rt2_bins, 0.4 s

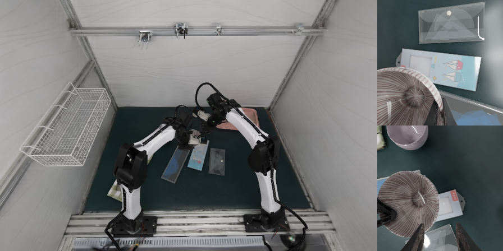R 432 -30 170, 16 43 -89, 83 -54 -11, 39. L 349 30 124, 10 -44 -89, -96 18 -19, 5. Camera -125 60 886, 63 -1 -77, -1 -100 0

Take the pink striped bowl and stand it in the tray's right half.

0 128 131 128 128 129 130 145 125 121 125 128 128 122 255
